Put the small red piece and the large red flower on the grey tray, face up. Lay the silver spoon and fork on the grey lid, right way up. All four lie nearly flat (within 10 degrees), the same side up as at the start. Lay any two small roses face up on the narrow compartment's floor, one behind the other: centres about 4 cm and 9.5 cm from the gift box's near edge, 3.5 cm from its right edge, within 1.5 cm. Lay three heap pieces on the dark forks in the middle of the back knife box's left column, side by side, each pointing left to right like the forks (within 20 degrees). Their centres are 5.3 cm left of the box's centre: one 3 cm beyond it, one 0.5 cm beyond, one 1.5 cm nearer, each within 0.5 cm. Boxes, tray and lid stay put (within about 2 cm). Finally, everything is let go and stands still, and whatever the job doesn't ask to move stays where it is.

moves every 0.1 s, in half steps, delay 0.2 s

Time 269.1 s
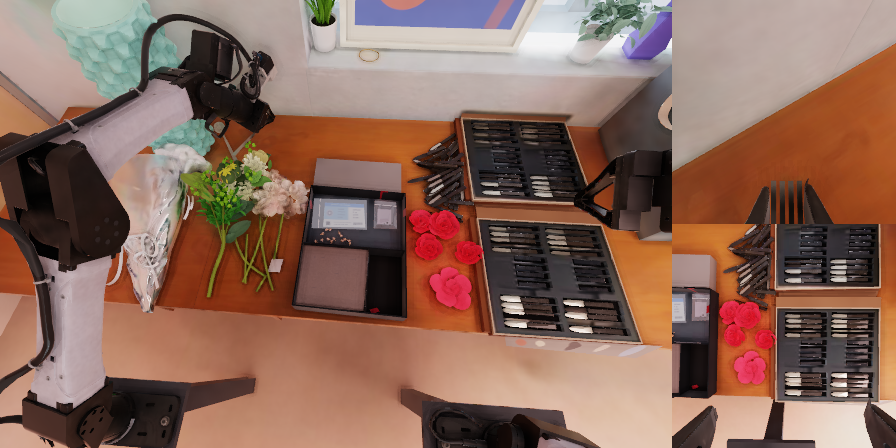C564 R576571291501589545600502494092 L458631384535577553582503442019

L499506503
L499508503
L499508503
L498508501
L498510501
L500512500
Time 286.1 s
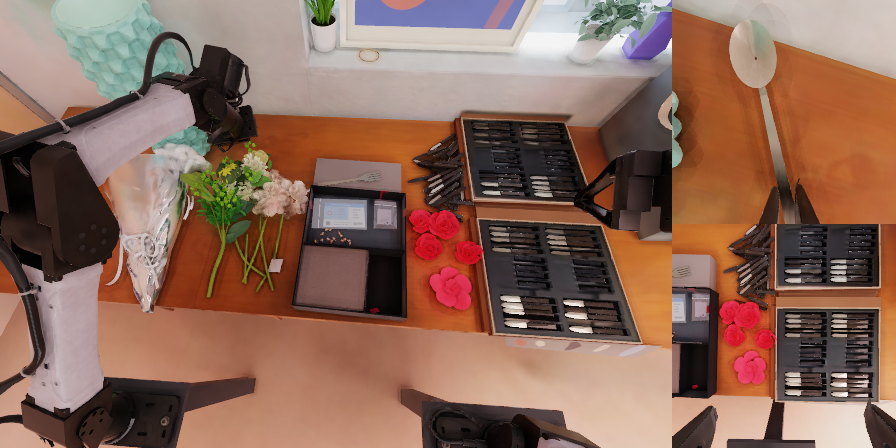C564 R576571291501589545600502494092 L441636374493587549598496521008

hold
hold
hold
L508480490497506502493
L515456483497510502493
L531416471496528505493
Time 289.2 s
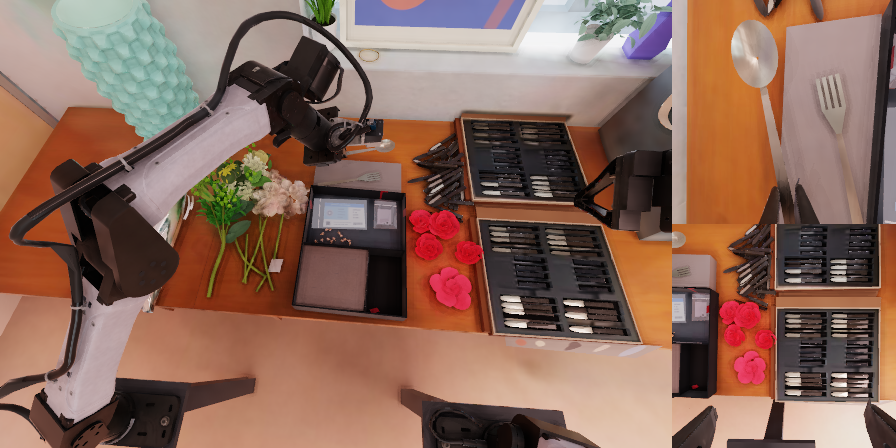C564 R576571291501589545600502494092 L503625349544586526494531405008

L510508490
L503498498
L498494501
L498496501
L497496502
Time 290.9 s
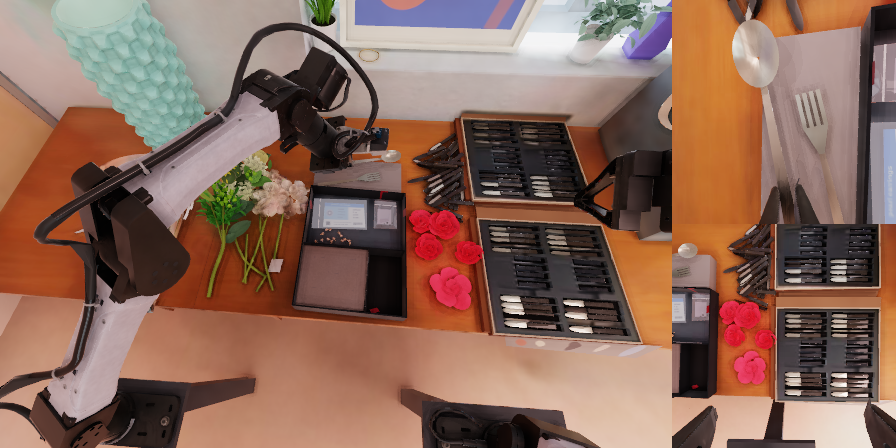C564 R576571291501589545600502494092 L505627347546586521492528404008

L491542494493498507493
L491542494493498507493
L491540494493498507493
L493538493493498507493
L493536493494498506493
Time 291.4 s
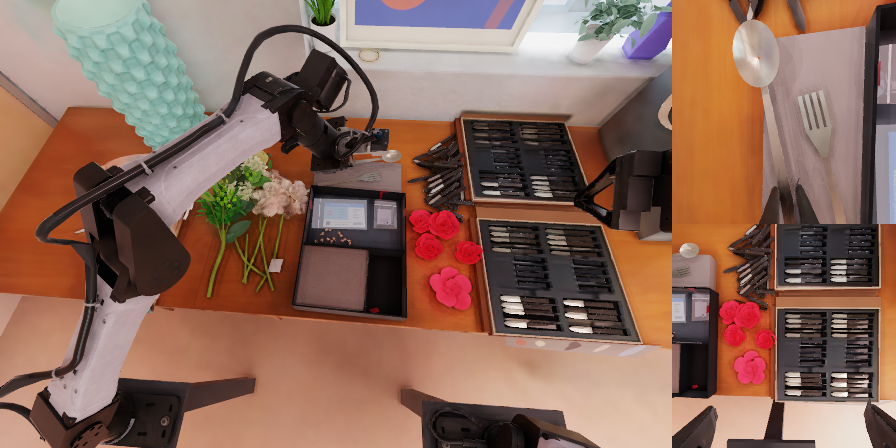C564 R576571291501589545600502494092 L506629347546586521492528404008

L492534496494498506514
L491534494494498506510
L494528494496500505506
L495522496495500503500
L497514499
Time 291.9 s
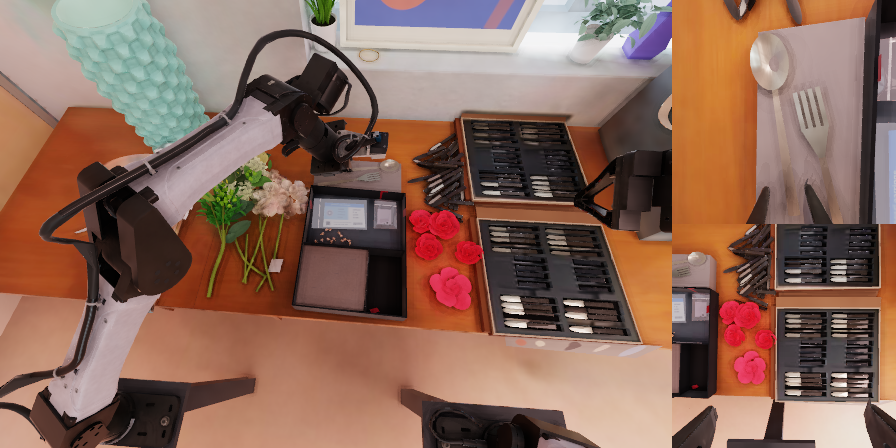C564 R576571291501589545600502494092 L505631347544588520491526404018

L500506500
hold
L500494500
L500494500
L500494500
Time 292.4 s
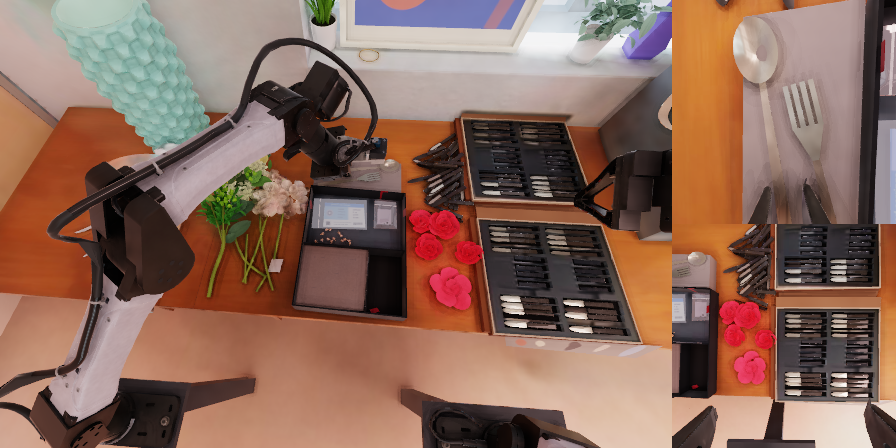C564 R576572291501589545600502494092 L505634346543588518491524403017

L500494500
L500494500
L502494499
L502494499
L502496499
L500496500
L500496500
L500496500
L502496499
L502496499
L502496499
L500496500
L500496500
L502496499
L502496499
L500496500
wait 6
R503502519500504500500 L501476502503500498500
R508504540501510502500 L502456503507500496500
R514512582499520503488 L500424500509494492500
R519514613502528503488 L497392499511490488500
R519520632504536502485 L479378483499470488515
R519526635504542502491 L460386466484452491515
R511532635507546503487 L444404453474436494520
R509538634508548504491 L434418453469426494513
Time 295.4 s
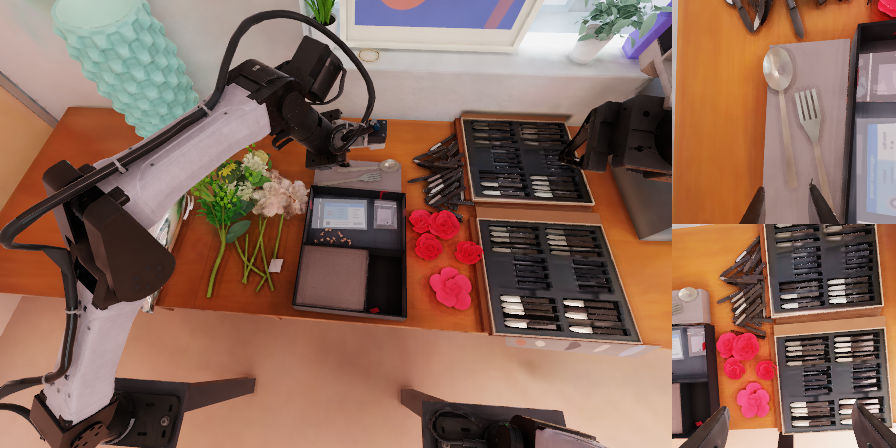C564 R578578313505590544598504481072 L502617343546586522500524403031

R501548630509548503487 L423424451471422496517
R498552629509548503491 L416424451473420496511
R492560624509546503487 L408426449478422496513
R488564624514546503491 L402430448482424498509
R482572616515546504487 L389440447486426500511
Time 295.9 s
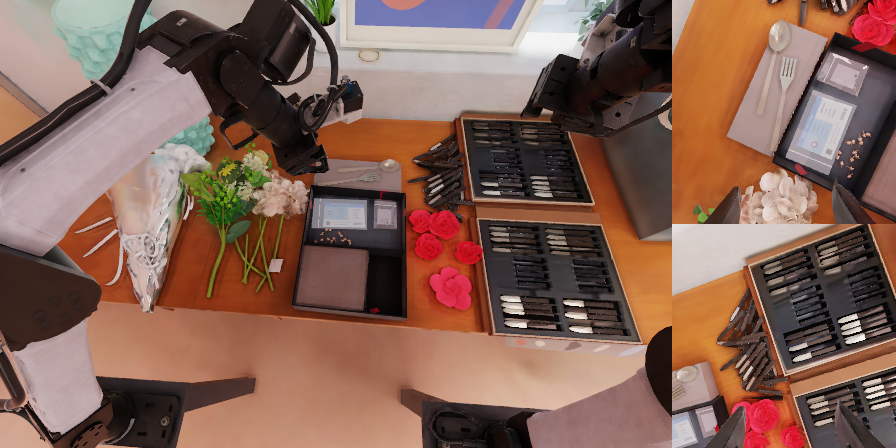C564 R577590341514588545590508457050 L489600329538590522540505408059

R476578611515546504491 L380450451489426502507
R471584604515546504488 L373462448493430504508
R469588601517546503491 L374468445496432505506
R465594591517544503488 L387480451496438505506
R464596582519542504492 L402486458499444506500
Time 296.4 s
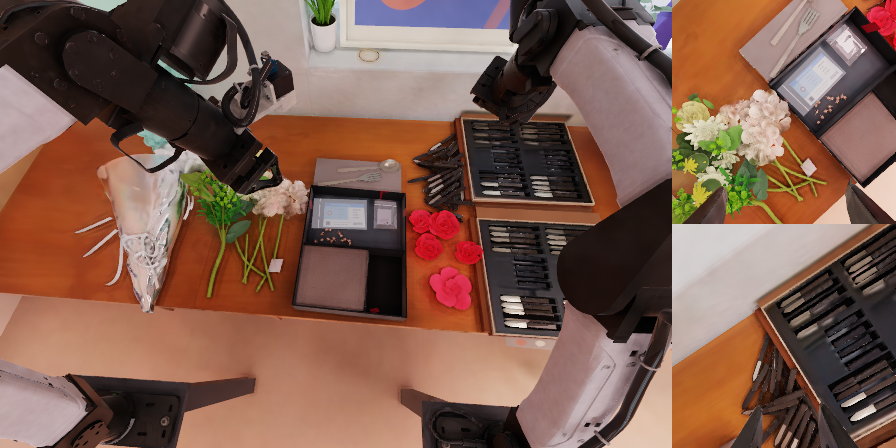C564 R570610364522586547577515438029 L468588314529592527572498430075

R472590562514536503493 L424498474499456506500
R480586545510532500500 L439504485497464507500
R491560530506524498500 L460508501499474506500
R500540517505518497500 L471510507500482507500
R503514512505512497500 L478508510502486506500
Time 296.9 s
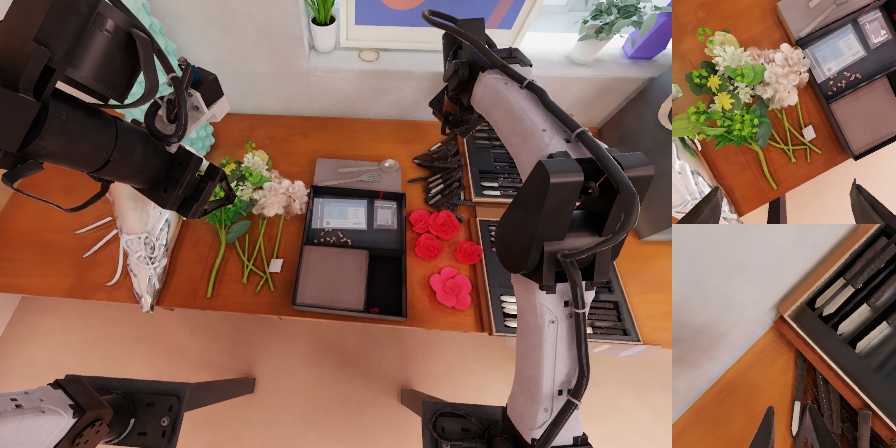C564 R563631375528584546564520426018 L456585306522593531585497447078

R503500512505508497500 L481506511502488506500
R502500511505506497500 L481506511502490506500
R503502508504504495500 L481504511502490506500
R503504505502504496500 L485504510502492506500
R502506503501504494500 L490504507502494503500
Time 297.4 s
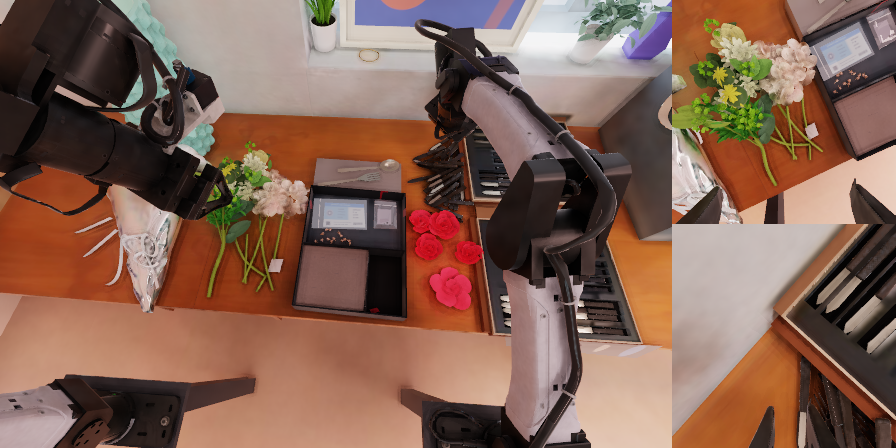C564 R563632376529584547562521424018 L454586306520593531587498450078

R501506504 L495504503
R498504504 L497502502
L499496503
R501496502 L502496503
R501496502 L504496502
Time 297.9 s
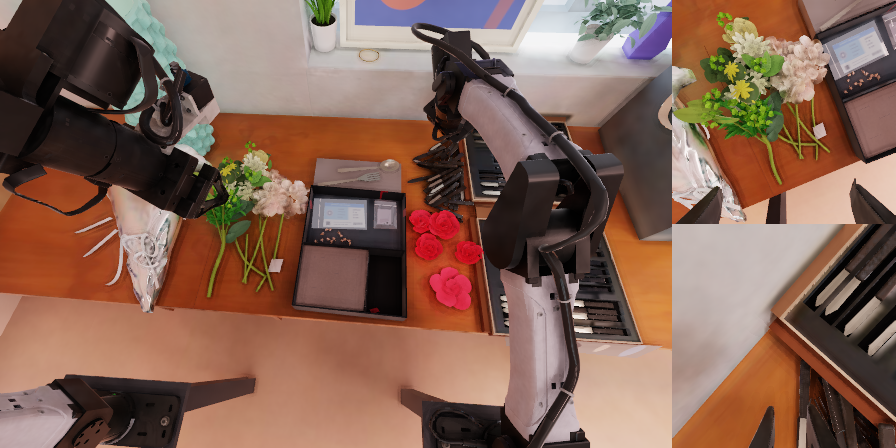C564 R563633376532583546561520423018 L453587307517593532588500452078

L504496502
L503496501
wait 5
R501512497498500501500
R501528497496500501500
R501544494491500501500
R502560492488500501500
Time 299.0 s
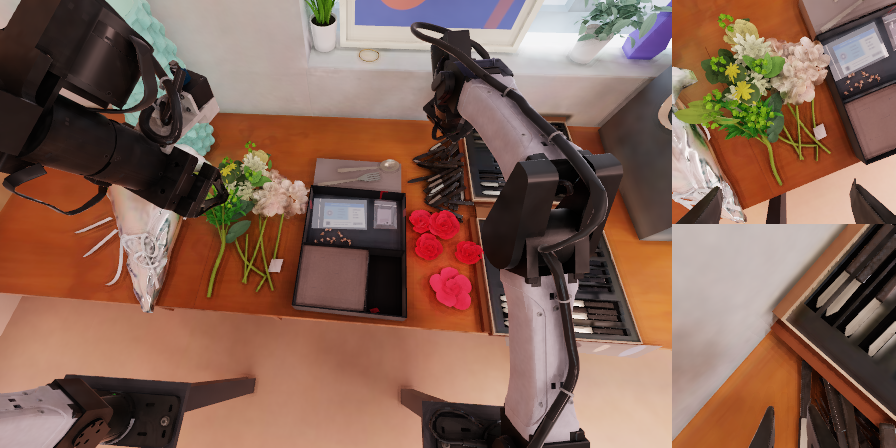C564 R563633377532582547561520423018 L453586307517593532588500453078

R500558490488500501500
R502546492490500500500
R501526494
R501516494
R501508494
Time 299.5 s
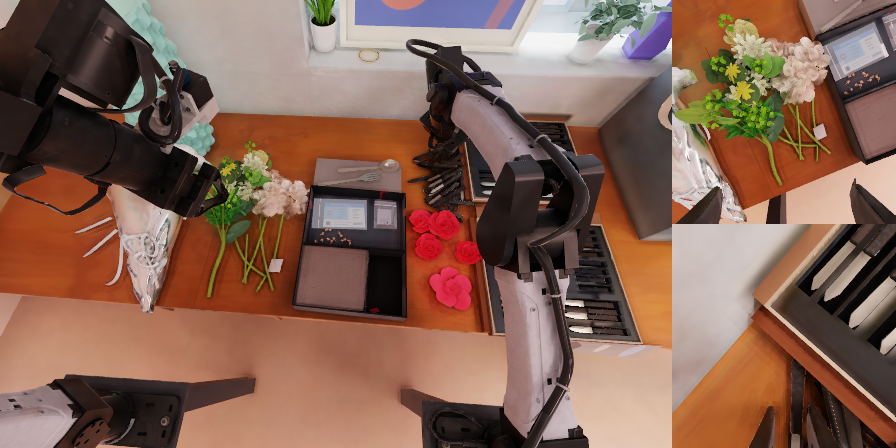C564 R563642376533585542561515422018 L453586307517593532588500453078

R499506496
R501506494
R502506496
R501506494
R499506496
R501506497
R501506497
R501504497
R501504497
R501504497
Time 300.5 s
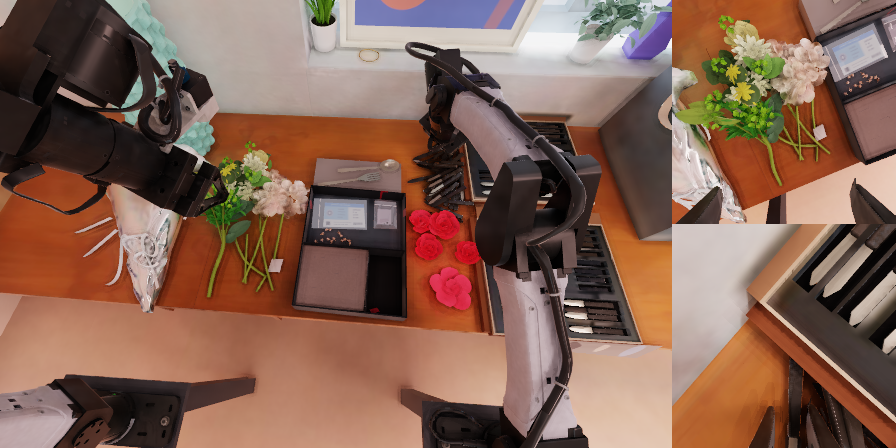C564 R563642375533585541561515422018 L453586307517593533588500453078

R501504497
R501504497
R501504497
R501504497
R501504497
R499504498
R499504498
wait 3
R500502500500500500482
R500502500500500500482
R500502500500500500494
R500502500500500500494
R499502498500500500494
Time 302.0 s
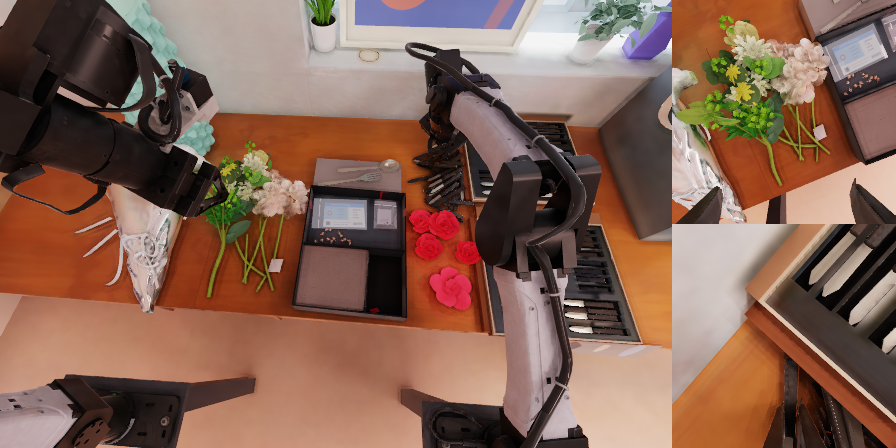C564 R563642375533585541561515422007 L453586307517593533588500453078

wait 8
R494490499501498502494
R489478502504498502494
R489456505508498502494
R488434508511498502494
R488426508514498503494
R490418510516498502494
R490420510516498502494
R489422512516498502494
R489424512516498502494
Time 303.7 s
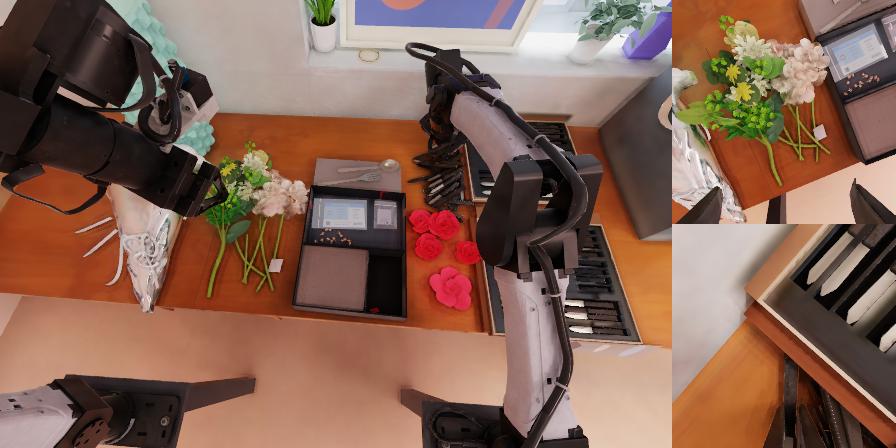C564 R563642375533585541561515422007 L453586307517593533588500453078

R489426512516498502494
R489426512516498502494
R489424512516498502494
R489430512514498503494
R492452510510498500494
R497480507
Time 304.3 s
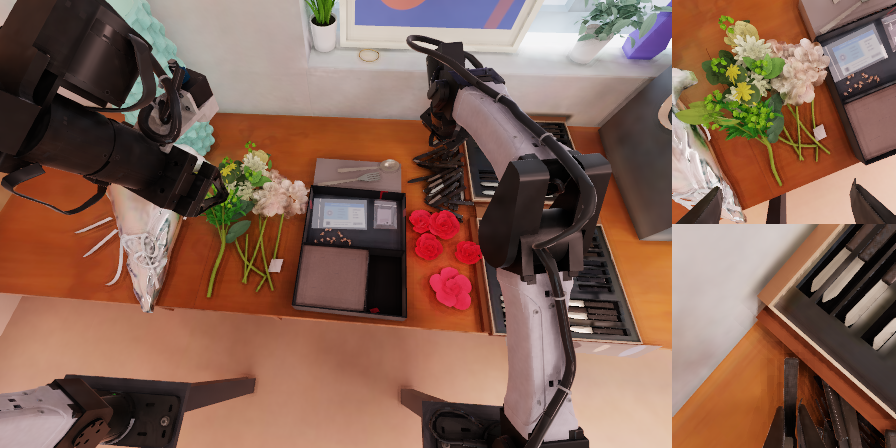C564 R562634376532583546561519423007 L453586307517593533588500453078

R501498504
hold
hold
hold
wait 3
R501504502
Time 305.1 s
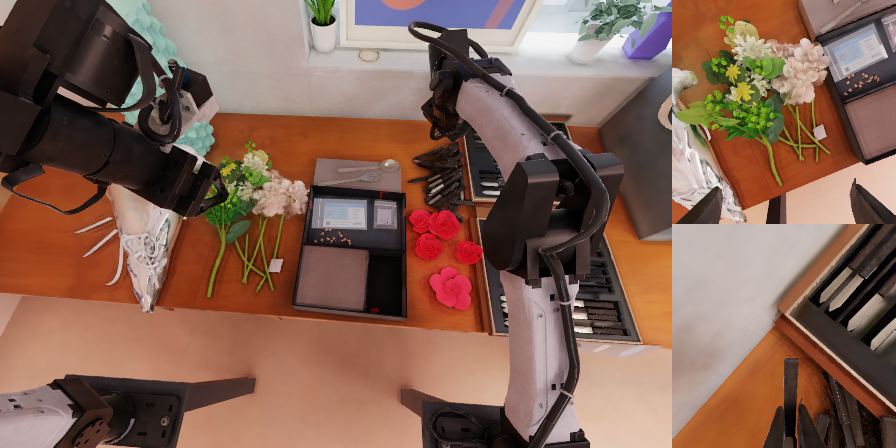C564 R562632376532582547561520424007 L453586307517593533588500453078

R500506500
R500506500
R500506500
R500508500
R501510497
R501512497
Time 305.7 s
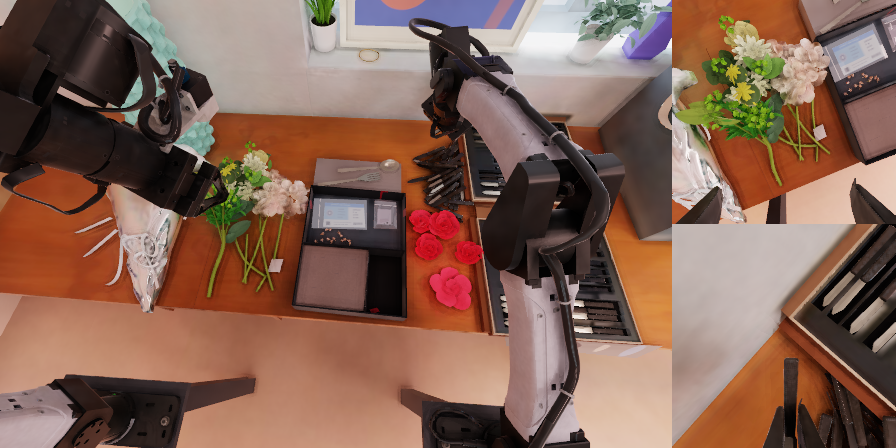C564 R561631377531582548561521424007 L453586307517593533588500453078

R501510497
R501510497
R508494497501504502494
R515478497504506502494
R542472491508522504494
R565466485511538505494
R596464474514558507494
R621462464518572505494
R628462457522580504494
R625464449521580503494
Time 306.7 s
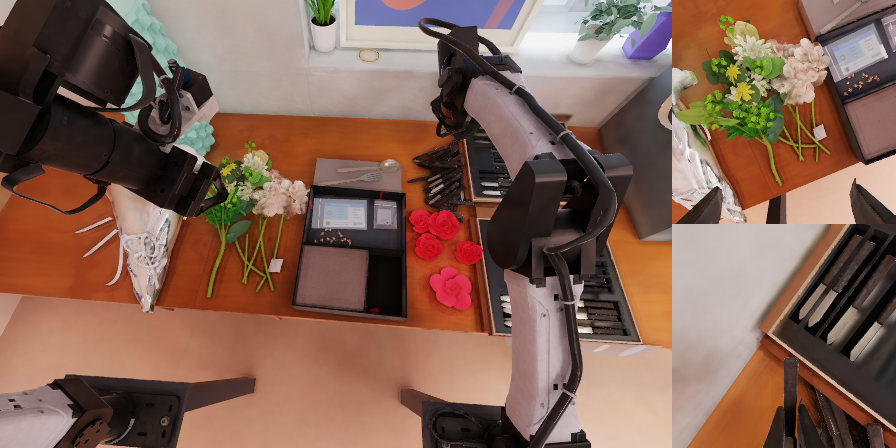C564 R571631375538581544545525414007 L453586307517593533588500453078

R603478449517570500494
R585490454513560498494
R556500462508542497494
R538508470502528496494
R525508476498518497494
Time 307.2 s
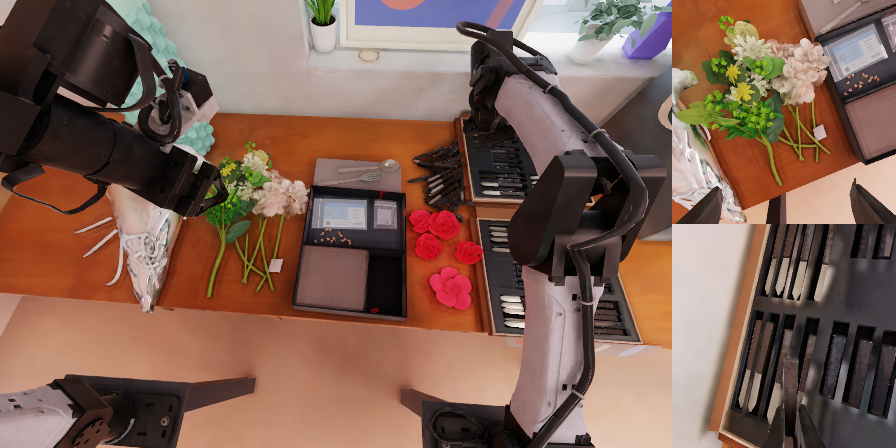C564 R588631370552579533510533406007 L453586307517593533588500453078

R520504479498514497494
R519502482498512497494
R519502485499510496494
R519502485498508497494
R519502485498508497494
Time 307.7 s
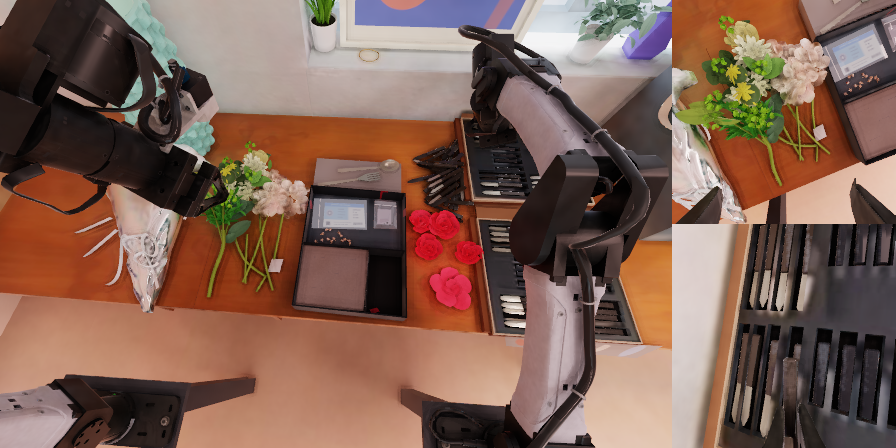C564 R589632368553579531506533406007 L453586307517593533588500453078

R517502486498508497494
R514504488498506497494
R506502491
R501500494
R500496500
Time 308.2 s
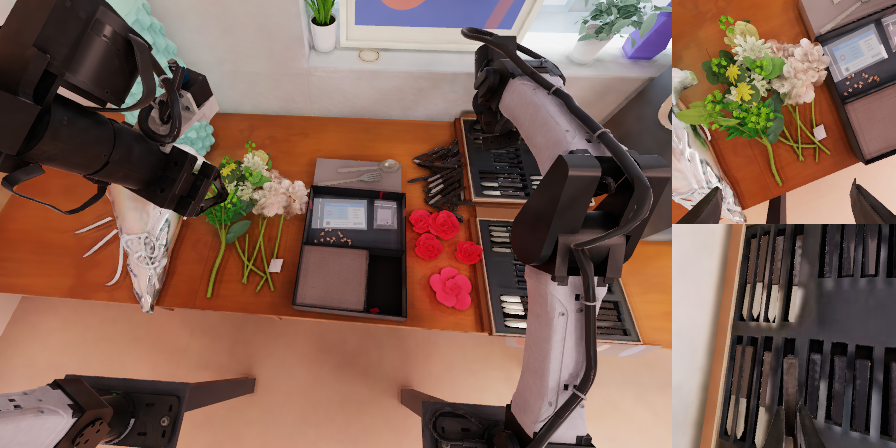C564 R591632366555578528503532405007 L453586307517593533588500453078

R499492503
R499492503
R499492503
R499492503
R499492503
R499492503
R499492503
R499492503
R499492503
R498492501
R499492503
R499492503
R499492503
R499492503
R501504502498498501494
R504516499496500501494
R504524499
R507532500493500500494
R504532499
R503530501
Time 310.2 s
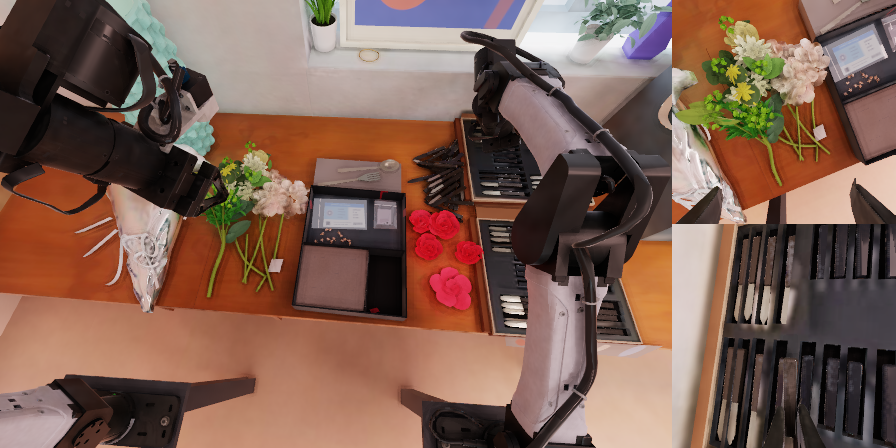C564 R592633366556578527502532405007 L453586307517593533588500453078

R502534499493498500494
R502534499493498500494
R502536499493498500494
R502536499493498500494
R502534499493498500494
R502534499
R500528500
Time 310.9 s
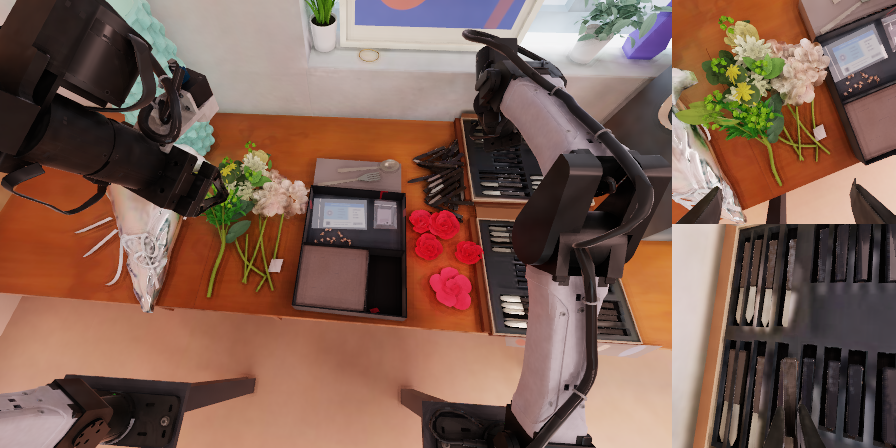C564 R592633366556578527503531405007 L453586307517593533588500453078

R499512503
hold
R499496503
R499496503
hold
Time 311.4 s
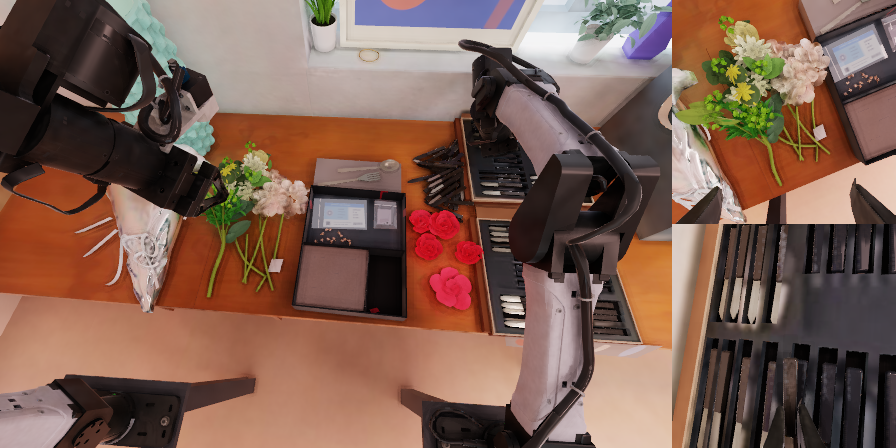C564 R592637366556579525503528404007 L453586307517593533588500453078

hold
hold
R500498500501500502514
R500498500501500502511
R500498500501500502508
hold
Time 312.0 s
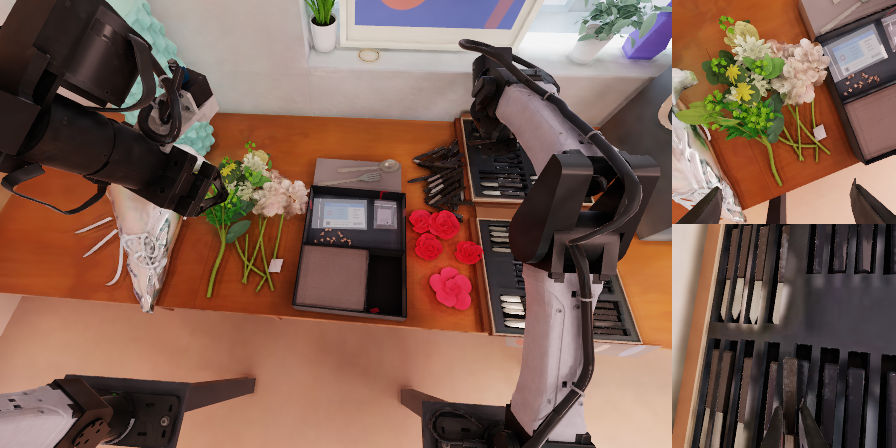C564 R592637366556579526503529404017 L453586307517593533588500453078

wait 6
R498476501504500499500
R495452503509500499500
R472440509510492500500
R447428514510484500500
R406434515505470504500
R363450515497456507500
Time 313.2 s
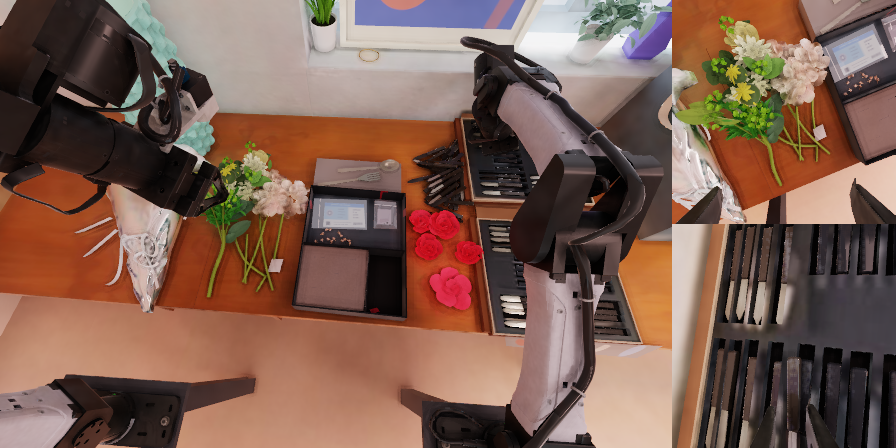C564 R592634367555579528504531405017 L453586307517593533588500453078

R335468510490448507500
R331478501486444507500
R355486497487450506500
R376490495487456506500
R419498494491470504500
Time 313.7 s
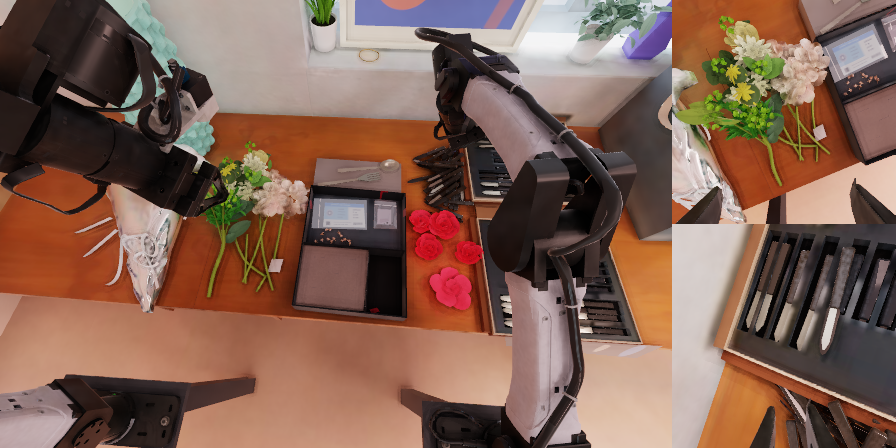C564 R563632368541583537531526408017 L453586307517593533588500453078

R451506499494482502500
R476508500496490501500
R486506500497494499500
R486504500
R486506500
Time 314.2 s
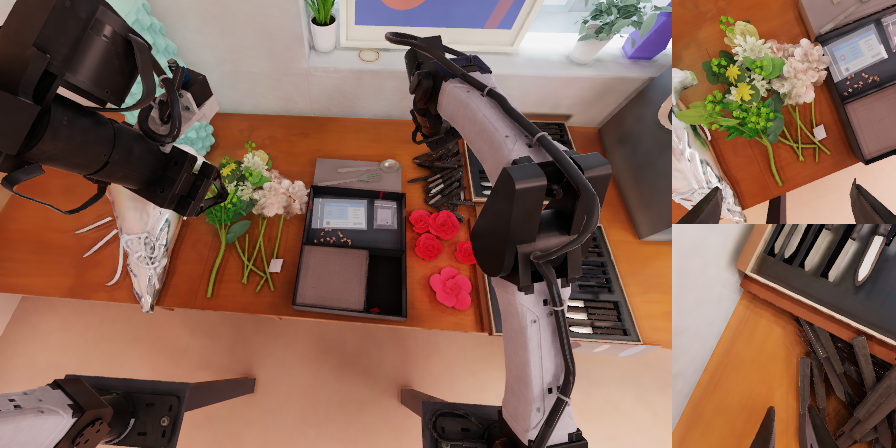C564 R555632367535586538541522412017 L453586307517593533588500453078

R486506500
R486504500
R487504499
R490506500
R494510499
R499508498
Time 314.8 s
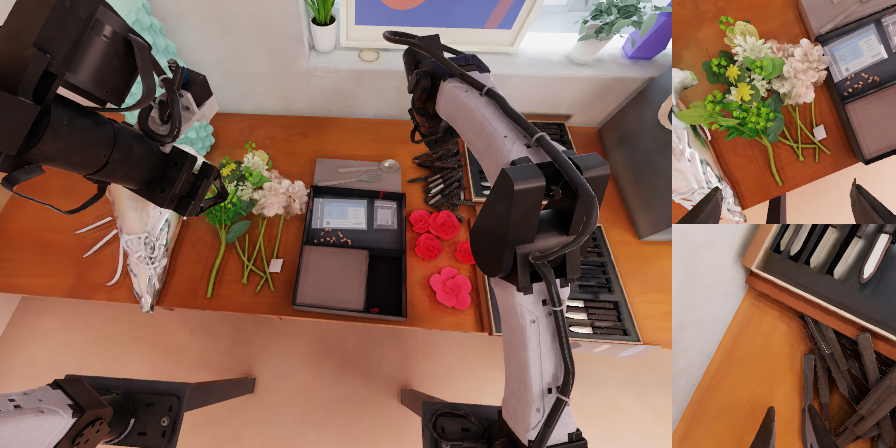C564 R553632368535585539543522412017 L453586307517593533588500453078

R501508497
R502506499
R502502499
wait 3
R501516497496500501500
R501530497493500500500
R502544496492500498500
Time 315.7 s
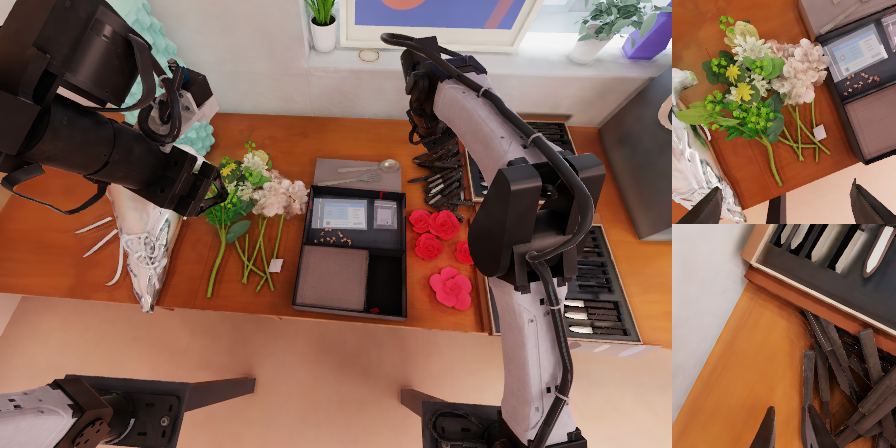C564 R553633367535586538543521412017 L453586307517593533588500453078

R501548494492500498500
R503540493492500498500
R503536493494500499500
R502524496
R503514498
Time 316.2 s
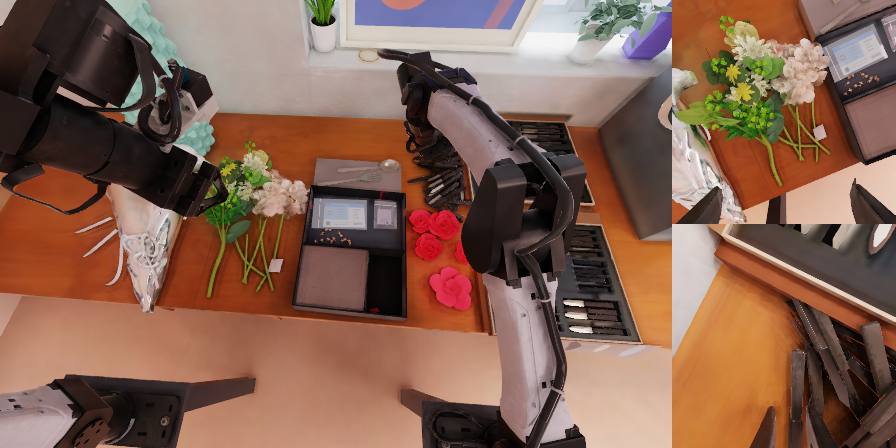C564 R553641366536588532543515411017 L453586307517593533588500453078

R502512496
R502512496
R502512496
R502512496
R502512496
R503512493
R504508495
R502504496
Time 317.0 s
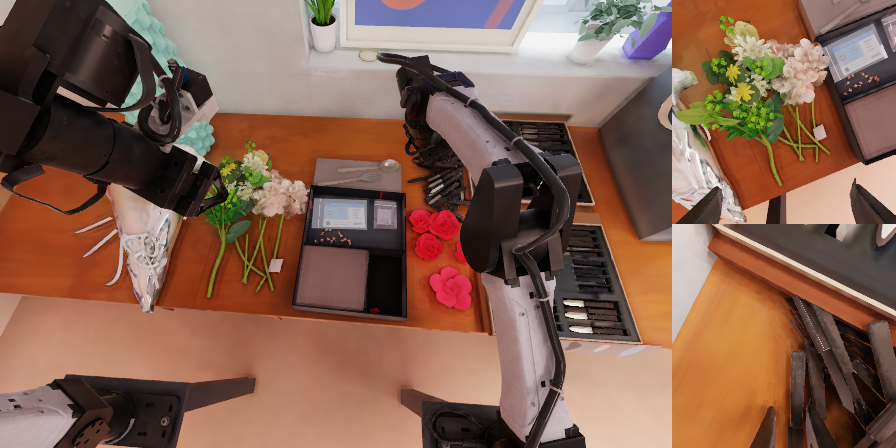C564 R553642366535588532543515411017 L453586307517593533588500453078

R502502496
R502502496
R502502496497500499482
R502500496497500499482
R502500496498500501493
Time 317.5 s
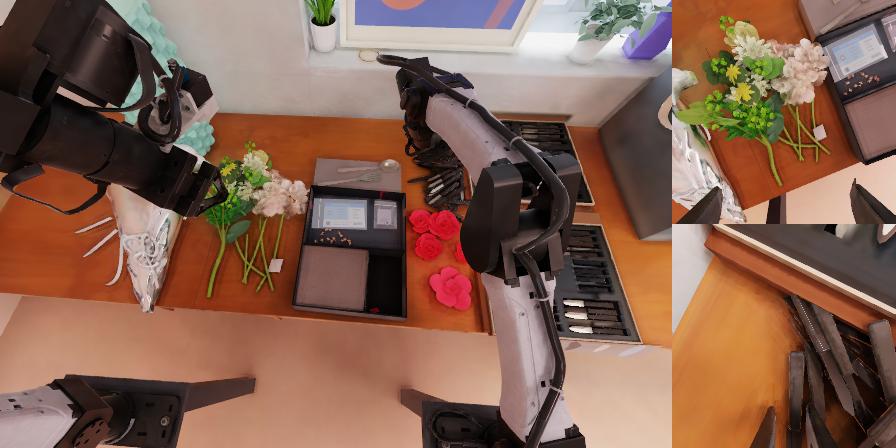C564 R553643366536588532543515411007 L453586307517593533588500453078

R501500497498500501494
R501500497498500501494
hold
R499478503503500501494
R499456506508500502494
R503422512517502503494
R507386514522504504494
R531376510525512505494
R553368515529520504494
R598390506528536503494
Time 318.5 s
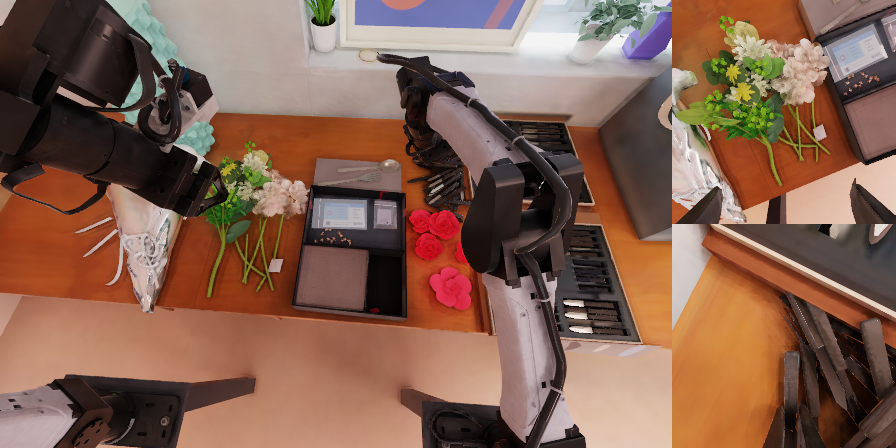C564 R553639366535588533543516411007 L453586307517593533588500453078

R630420496523550502494
R647444482519558499494
R649450477518560498494
R626464475517552496494
R604476478514546495494
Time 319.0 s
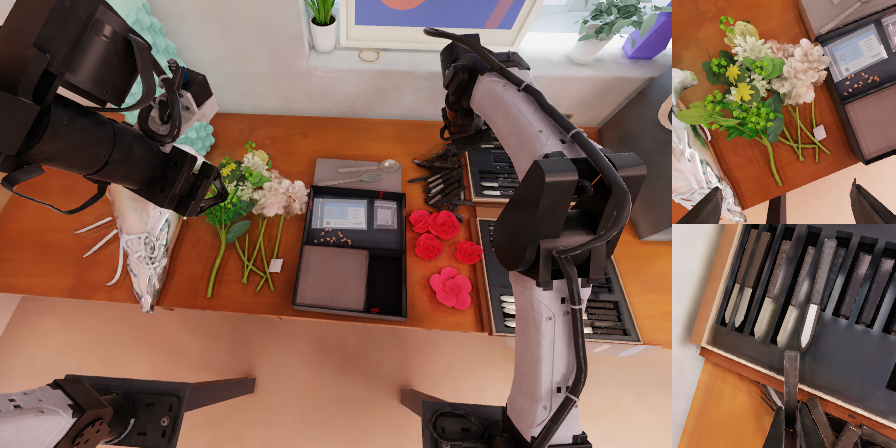C564 R576633364542587528519522404007 L453586307517593533588500453078

R565482485510532493494
R537484497510520493494
R520484501507512493494
R516484502506510494494
R512484504506508494494
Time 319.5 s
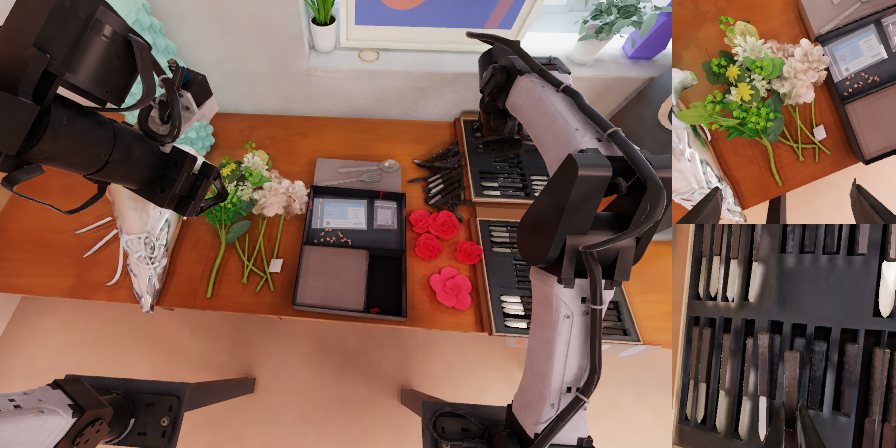C564 R588634360546586521502522403007 L453586307517593533588500453078

R512484504507508493494
R512482507507506493494
R512482507507506493494
R509484506507506496494
R507486507507504496494
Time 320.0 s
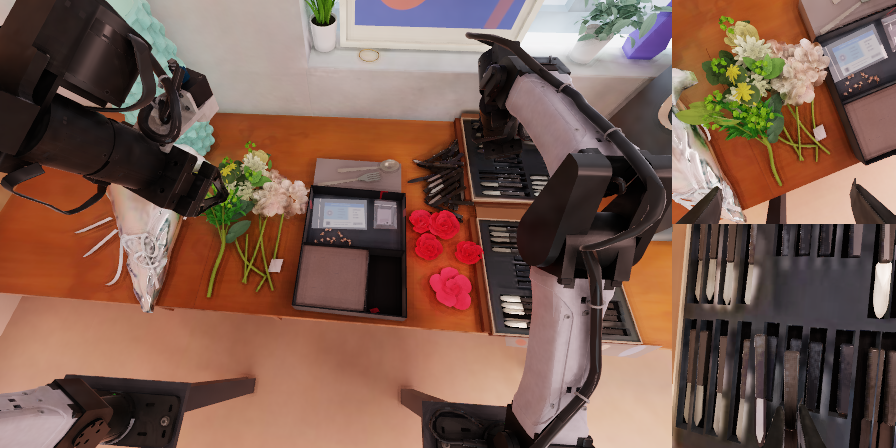C564 R589634359548586520501522402007 L453586307517593533588500453078

R504488507506502498494
R502490506
R499492503
R498492501
R498492501
